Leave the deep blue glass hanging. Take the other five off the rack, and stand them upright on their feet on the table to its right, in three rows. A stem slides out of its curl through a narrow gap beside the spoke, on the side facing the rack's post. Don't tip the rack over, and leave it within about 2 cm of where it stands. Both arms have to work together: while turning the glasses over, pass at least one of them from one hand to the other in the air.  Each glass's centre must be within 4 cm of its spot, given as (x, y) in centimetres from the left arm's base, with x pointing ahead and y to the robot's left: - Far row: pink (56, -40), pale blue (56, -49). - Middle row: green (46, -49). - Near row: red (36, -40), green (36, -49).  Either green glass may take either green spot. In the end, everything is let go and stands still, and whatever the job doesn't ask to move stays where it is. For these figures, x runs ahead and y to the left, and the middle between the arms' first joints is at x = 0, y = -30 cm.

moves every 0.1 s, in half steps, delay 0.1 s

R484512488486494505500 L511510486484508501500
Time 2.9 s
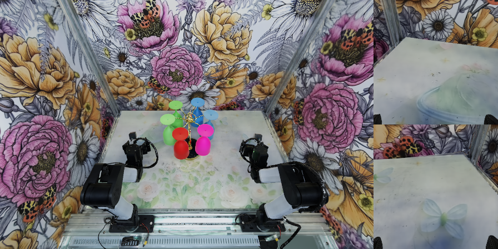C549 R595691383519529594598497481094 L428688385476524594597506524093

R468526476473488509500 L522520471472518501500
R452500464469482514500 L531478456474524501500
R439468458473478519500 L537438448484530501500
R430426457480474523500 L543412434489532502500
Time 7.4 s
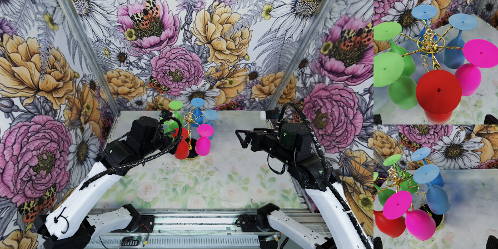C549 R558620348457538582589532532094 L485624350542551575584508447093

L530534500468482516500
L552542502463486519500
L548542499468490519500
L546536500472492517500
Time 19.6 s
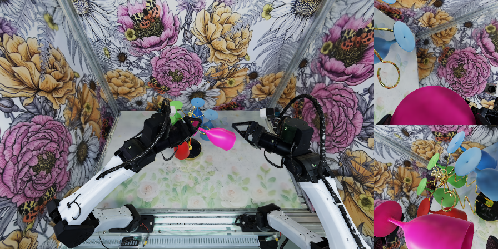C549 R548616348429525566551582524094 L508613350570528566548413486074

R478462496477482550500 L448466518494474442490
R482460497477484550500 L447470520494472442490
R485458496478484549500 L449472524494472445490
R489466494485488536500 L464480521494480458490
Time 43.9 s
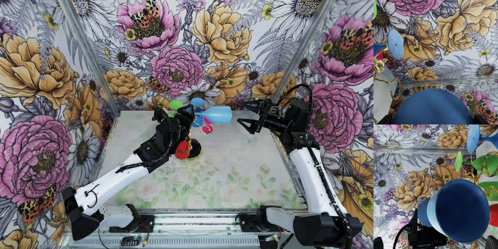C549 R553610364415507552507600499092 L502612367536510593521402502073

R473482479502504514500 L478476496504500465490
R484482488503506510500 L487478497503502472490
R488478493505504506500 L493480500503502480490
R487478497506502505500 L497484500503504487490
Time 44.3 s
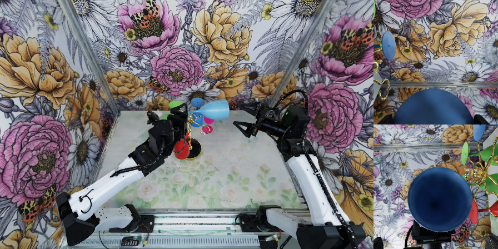C549 R549609361415503552501600495092 L498610366535504593507400502073

R484482495505498504500 L500490500503504490490
R484486495506498502500 L498492499503504492490
R482488497506498502500 L501494498502504494490
R482488497506498502500 L498492499504504495490
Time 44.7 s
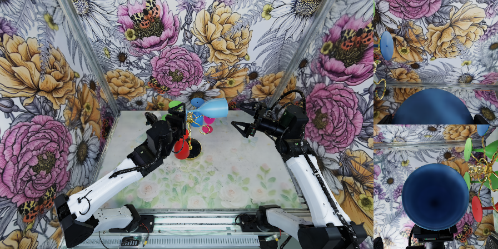C549 R546609360414502550500600495092 L497609366535503594504400502073

R487490500 L500490500504504495490
R493488502 L502492501504504495490
R498488503506502502500 L506492502504504495490
R499488504506502502500 L507492500502504497490
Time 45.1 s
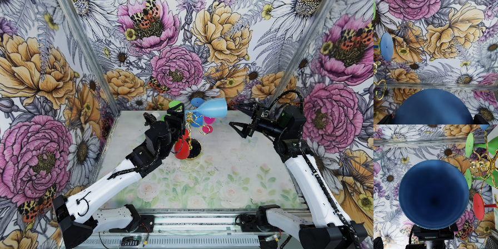C549 R544609359413502549499600495092 L496609365534502594503400501073

R499490504504502501500 L507492500502504497490
R500490503506502499500 L507492500502504497490
R499490502 L507492500502504497490
R499492502 L506494502
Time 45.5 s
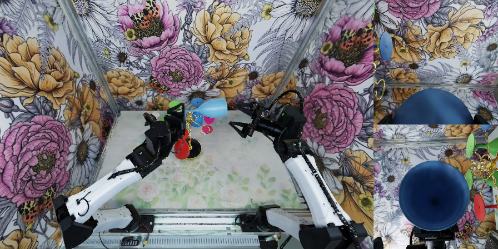C549 R544608360413501549499600495092 L496609365535502594502400501073

R499492502 L503496502
R500492500 L503498502
R500494500
R501492498
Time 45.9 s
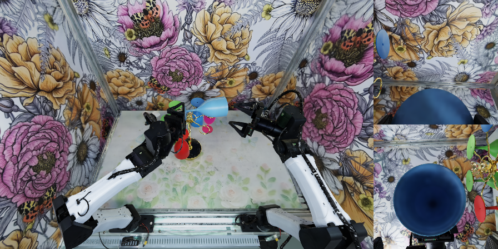C549 R544608360413501550499600496092 L496608365536501593501400500073

R501492498
R500492497
R501496498
hold
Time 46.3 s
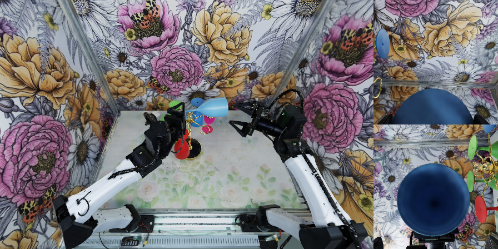C549 R544607360413501550499600497092 L497608365536501593501400500073

hold
hold
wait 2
R491494516503506502500
R480488533506512502500
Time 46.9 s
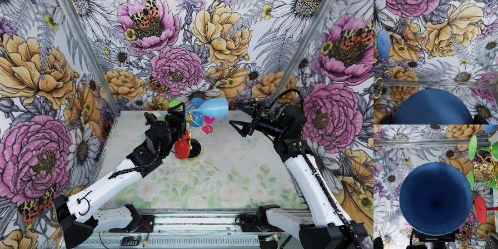C549 R544607360413500550499600497092 L497609366536501593502400500073

R462492539505508504500
R453498542500506503500
R454500538
R457496530499502504500
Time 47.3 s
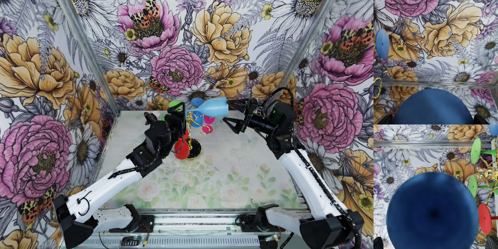C549 R537608365414500550500600498092 L497608365536501593501400500073

R466490525
R470490520
R473492515500502503500
R476496512499500502500
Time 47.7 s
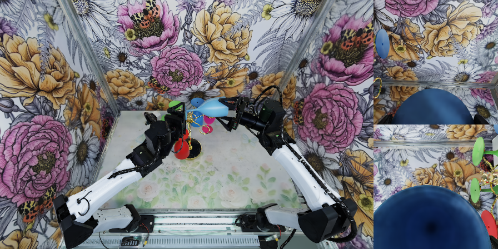C549 R531609368413501550500600498092 L497608365536501593501400500073

R486496509
R492498507
R498498503
R497496500
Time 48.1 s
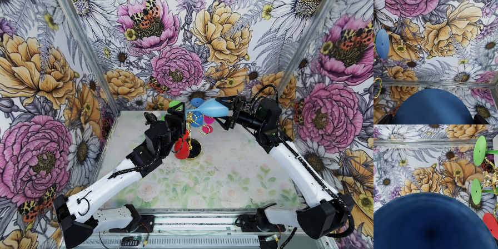C549 R529609369413501549500600497092 L497608365536501593501400500073

R497496500
R497496500
R499496502499500502460
R499496502499500502460
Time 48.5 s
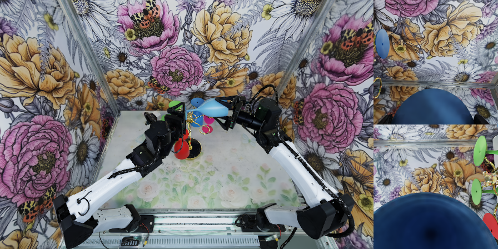C549 R529609369413501550500600497086 L497608365536501593502400500073

R500500500499500502460
R500500500499500502460
R500500500499500502460
L498504499499498502521
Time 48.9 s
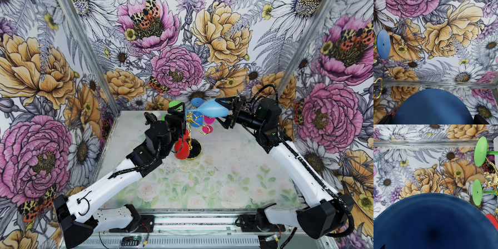C549 R528608369413501550499600498080 L497608366536501593502400500073

L495510496498496503521
R515504487501492498490 L493514480497498508519
R531508473505482494490 L491520463496502512500
R550518490507484485490 L496524446498510519500
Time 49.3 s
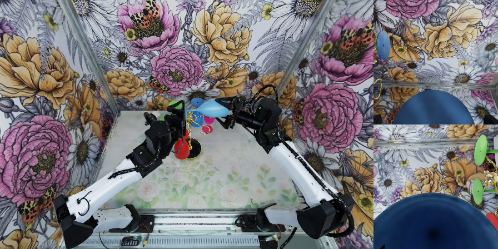C549 R529608369413501549499600496080 L497608365536501593501400500092

R564528511509490479490 L498532443498518526500
R558530519507494478490 L505544451499520532500
R557524531510496477490 L506550472496518538500
R558522539511496476490 L508554489497518543500
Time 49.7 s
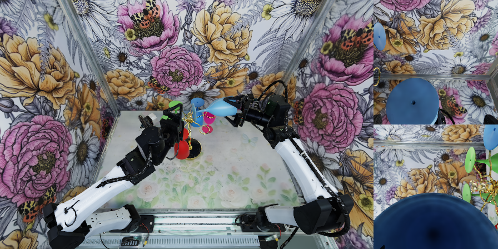C549 R539610373412505548506600499080 L495605357541499591503400497092

R563514546514498475490 L507552498498518546500
R548512529512496481490 L504546498498516539500
R547516524512496481490 L505542504498516539500
R552518527511496478490 L507538508500518540500
